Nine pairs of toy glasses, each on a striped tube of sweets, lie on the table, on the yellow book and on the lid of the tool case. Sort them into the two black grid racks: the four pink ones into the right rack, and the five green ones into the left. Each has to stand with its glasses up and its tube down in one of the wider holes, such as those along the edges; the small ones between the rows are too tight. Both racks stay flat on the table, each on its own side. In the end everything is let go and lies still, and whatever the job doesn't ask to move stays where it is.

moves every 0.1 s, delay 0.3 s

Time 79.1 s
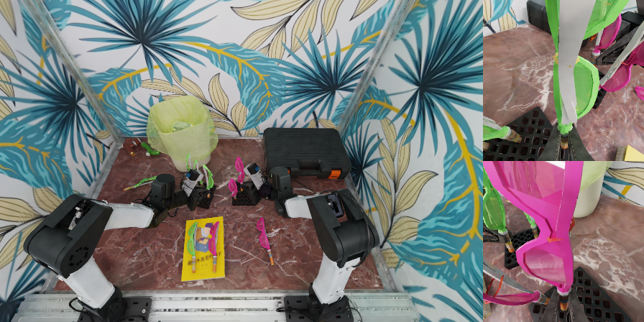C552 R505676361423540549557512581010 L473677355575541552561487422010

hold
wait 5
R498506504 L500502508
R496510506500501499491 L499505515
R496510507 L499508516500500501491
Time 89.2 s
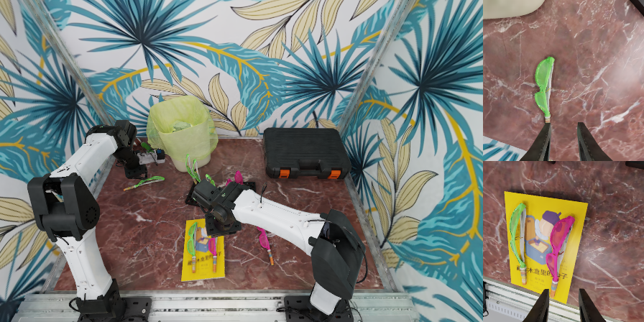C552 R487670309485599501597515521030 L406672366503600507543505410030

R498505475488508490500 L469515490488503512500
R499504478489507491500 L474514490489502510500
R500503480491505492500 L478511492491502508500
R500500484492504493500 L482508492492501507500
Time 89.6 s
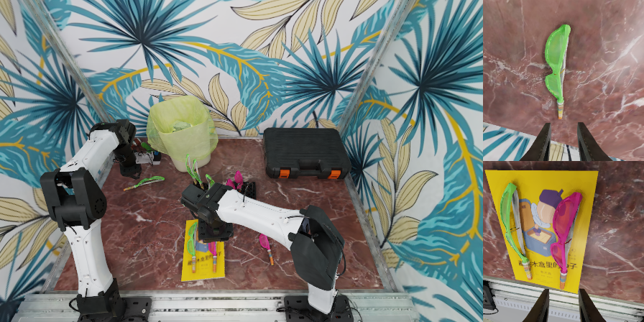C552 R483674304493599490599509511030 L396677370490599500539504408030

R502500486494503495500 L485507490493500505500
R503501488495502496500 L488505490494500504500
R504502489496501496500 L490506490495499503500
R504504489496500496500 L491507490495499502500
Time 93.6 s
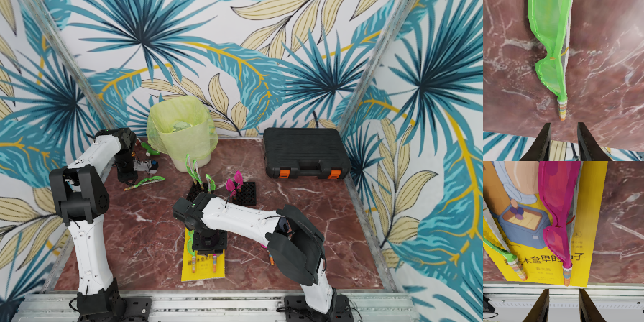C552 R482682294503598478600498505030 L388687368481598492537499407030

R500509498501502502500 L496516501
R501508498 L497515499
R502508498 L496515500
R501508498 L496516499
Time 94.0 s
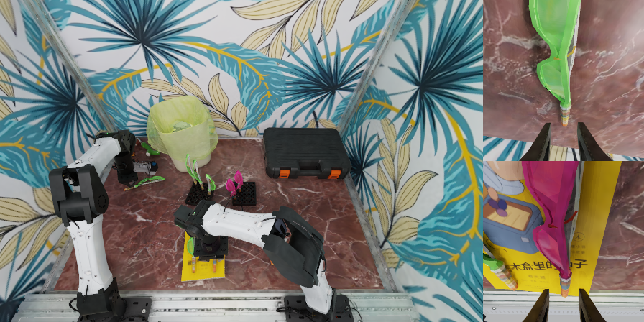C552 R482686292502598479600499506030 L387689368481598493538500408030

R502509498 L496516499
R502508498 L496517498
R502508498 L496516498
R504508497 L497516498
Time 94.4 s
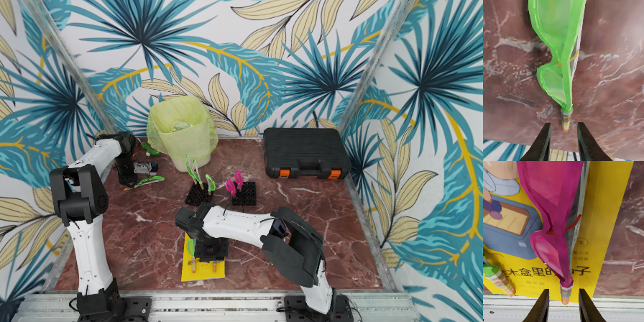C552 R482688292501598479600500506030 L387691368481598494538501408030

R504507497 L497514497
R504506498 L497513497
R504505498 L497513497497501500500
R504505498 L497513497497501500500
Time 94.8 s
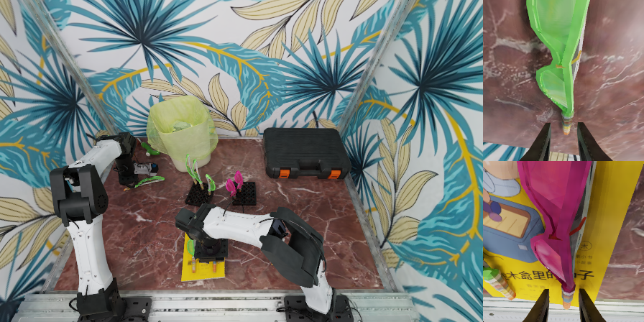C552 R482689292500598479600501506030 L386692368481598494538502408030

R504505498 L498512497
R504504498 L499511497
R504504498 L499509497
R504503498 L500504499
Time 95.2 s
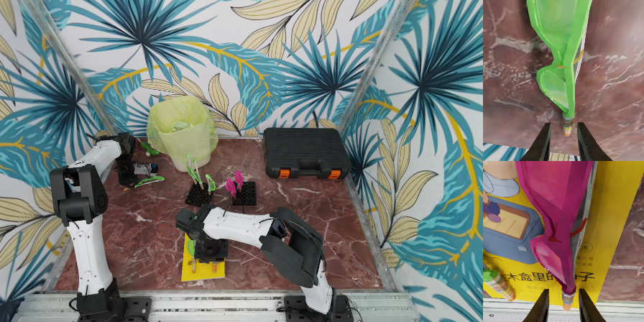C552 R482689292500598480600501505030 L386693368481598494538502407030

R504503498
R504503498
R504503498
R504503498500500499470 L500499500500500500470
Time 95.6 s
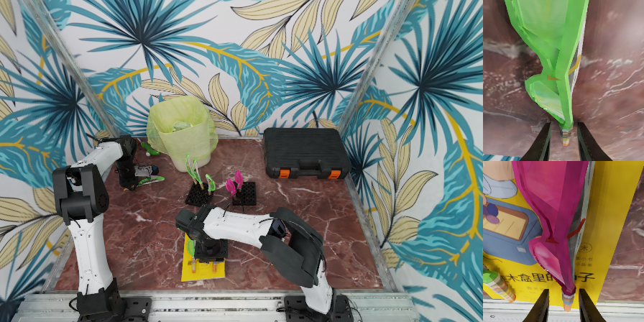C552 R482689292500598480600501504030 L386695368481598492537499407030

R504503498500501499470 L500499500500500500470
R499503498500501501488 L500499501500500500489
R498503499500500501491 L500499501500500500491
R498503499500500501491 L500499500500500500491
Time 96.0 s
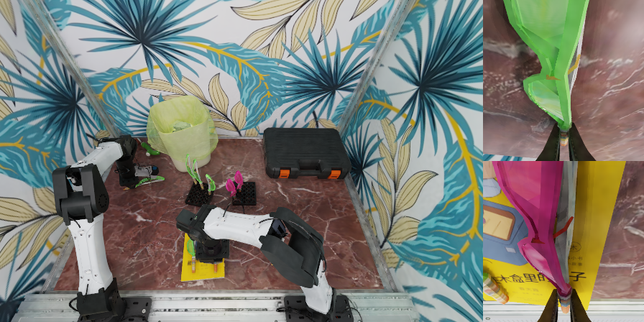C552 R484689292503598480600498504011 L386695368481598492537499407010

R498503499500500502491 L500499500500500500491
R494488501502500506491 L500485504504500500491
R492474503505500511491 L500470507508500500491
R495461508510498516491 L506457506514499495491
R499449512516497520491 L511445504519498489491
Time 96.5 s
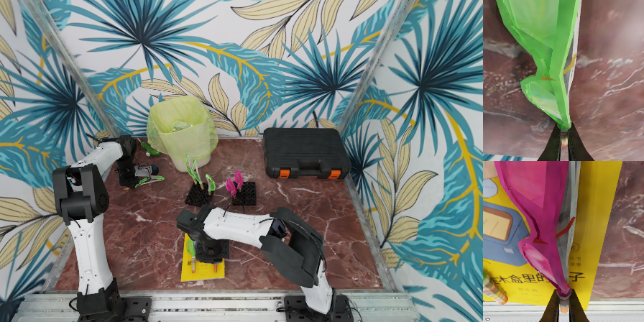C552 R484689292502598480600498504010 L386695368481598492537499407009

R505448518520496522491 L517443502522497484491
R511455522523495521491 L522450503523497480491
R515466527525494519491 L528463503522497477491
R516472531526494518491 L533472502521498476491
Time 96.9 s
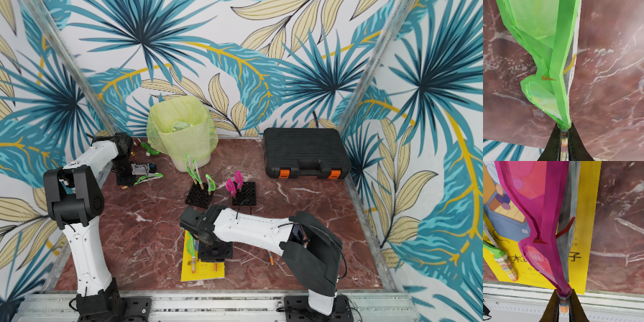C552 R485679292488599489599513505010 L387685366487599501539507408009

R516475537528495519491 L537474505522497476491
R515475540529495520491 L538472508523496476491
R513477543529494520491 L540470511525496475491
R511478545530494520491 L540470513525495475491
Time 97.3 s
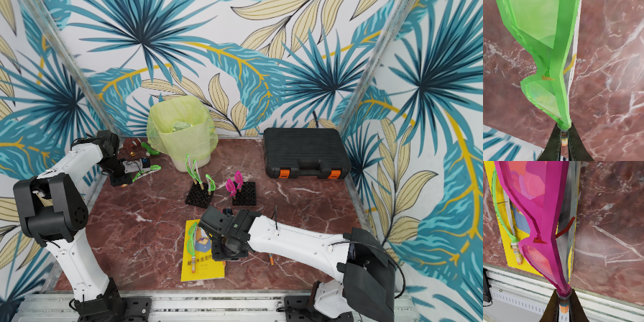C552 R492673295475597504596524513010 L392679364503599514543511411009

R509479548531493520491 L542472513525495475491
R508478550532493520491 L542472515525495475491
R505475553532492521491 L544473516525496474491
R501472555533491521491 L545472517525497474491
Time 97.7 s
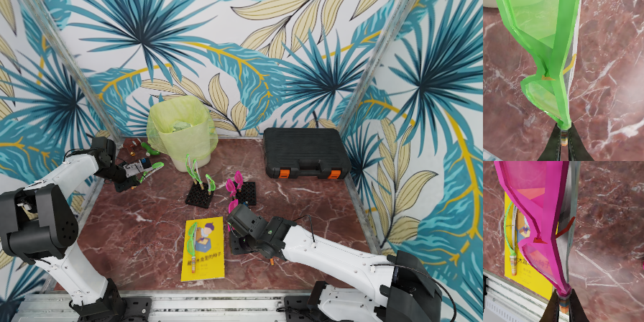C552 R502673305459588525591536522010 L404677361525592531552515416009

R495470543528491517491 L536472518521499480491
R493467544527490517491 L534470518520499481491
R494465547528490517491 L533470519520499481491
R499469547526492516491 L533472514519500482491
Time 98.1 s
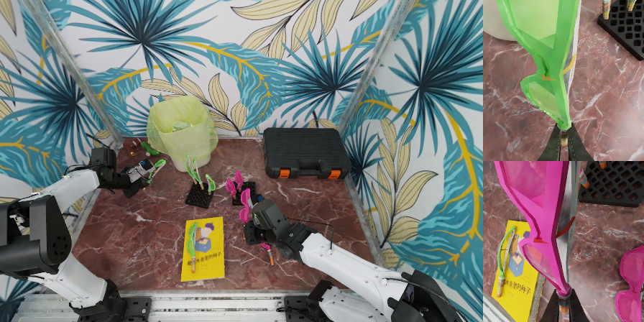C552 R509675318449576541586541531010 L413677361540580545560514422009

R502473547525492514491 L534472513519501482491
R503470547526490514491 L533470514519501481491
R506469550527490514491 L533469514519501481491
R503469537524491511491 L526468513517502485491
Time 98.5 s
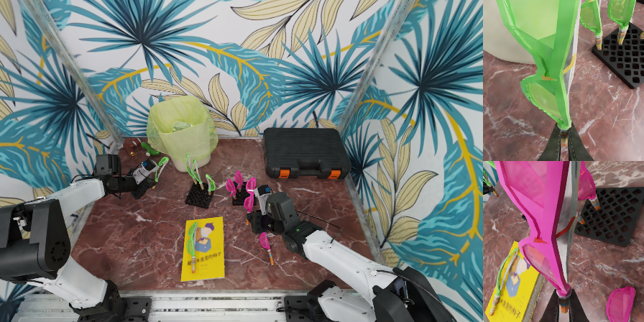C552 R511673329439563548579546540010 L420677363548569554565512425009

R504471534525490510491 L527468511516503485491
R508472536526488509491 L530469508515503483491
R516478543527488508491 L535473504514504481491
R511476534524491506491 L529476503512504485491
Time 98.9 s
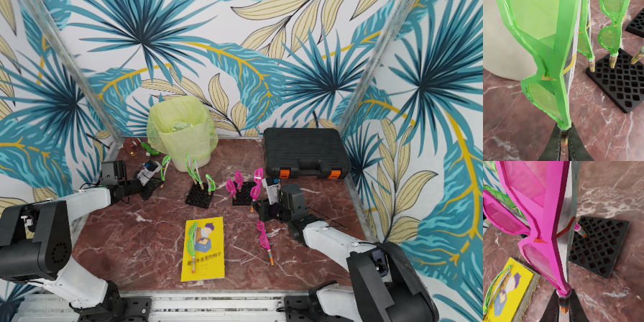C552 R515672341432551553573547549010 L426675365556557560568510428009

R500470530528487501491 L532476497508505484491
R495470527530485497491 L536479490503506483491
R497476526527486495491 L538483485501507484491
R495484519523488493491 L535486483499507487491
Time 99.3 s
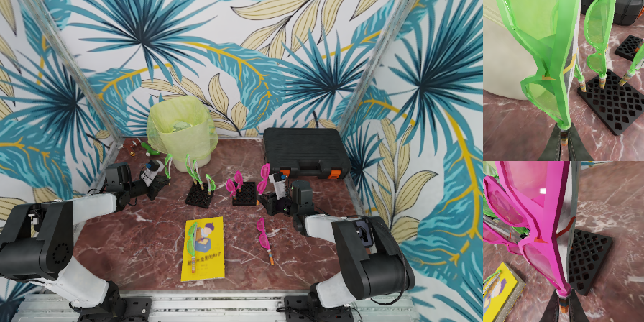C552 R521676348428544553569547555010 L433673365562547563569505428009

R492485512520490492491 L529488485498506490491
R490487510517491492491 L525489486498505492491
R490489509514492493491 L522489487498505494491
R491490509512494494491 L518489489499504495491
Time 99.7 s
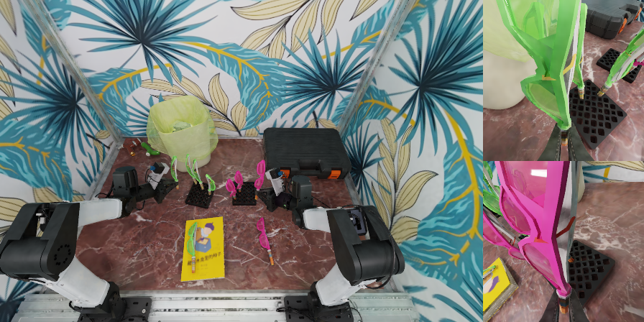C552 R520675353423539551563532571010 L442674360570543557566491426009

R495493509510496495491 L515489492501504496491
R498494510509497496491 L514490494502503496491
R499495512509498496491 L513492495503503497491
R500495513509498497491 L513494497503503497491
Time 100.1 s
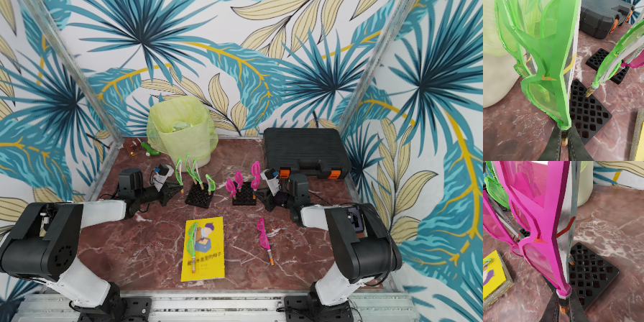C552 R517676353422541548560525576010 L446676358572544554565485425009

R500494513509498497491 L512495499504503498491
R499492513509498498491 L511496500504502498491
R499489513509499499491 L509495500504502498491
R499487512509499499491 L508492501505502498491
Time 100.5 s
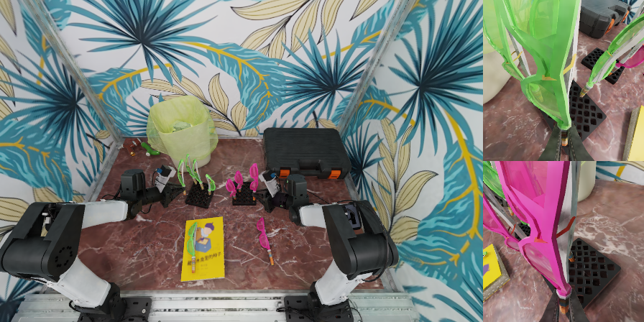C552 R517679353423543546559523577010 L449677357573544551563482425009

R499486512509499499491 L506491501506502498491
R499485512509499500491 L506490501506502498491
R499485512509500500491 L506490501506502498491
R499485512509500500491 L506490500505502498491
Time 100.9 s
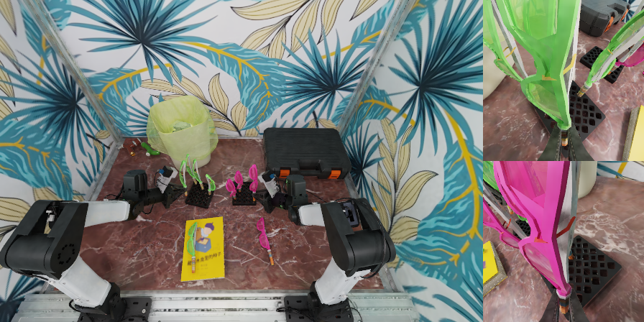C552 R517680353423544546559522578010 L450678356574545551563481425009

R499486511508500500491 L505491500504502499491
R499489508506500500491 L504492500503501499491
R500493505504500500491 L503494500503501499491
R500496502 L502494499
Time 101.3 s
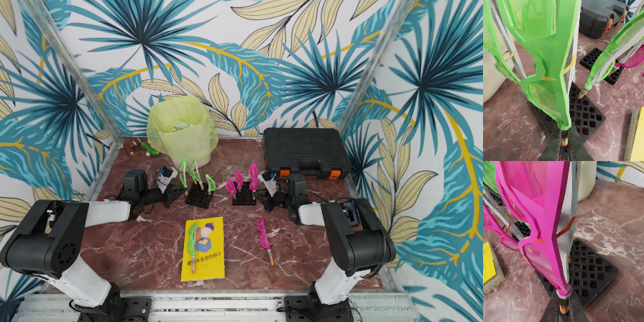C552 R517678355423542547559519579010 L450677357574543551563483424009

R500498500 L501495499
L501496500
L501496500
L500497500
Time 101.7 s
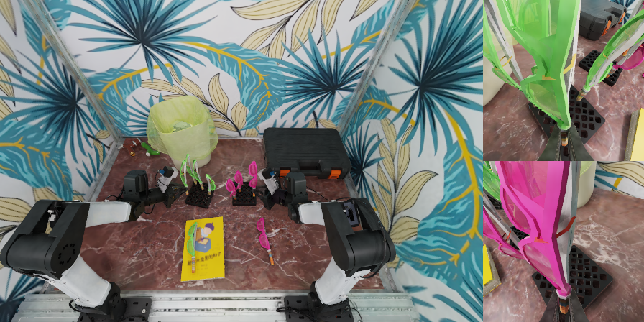C552 R517677356423541549559516580010 L451677357575542552562484423009

L500497500
hold
hold
hold
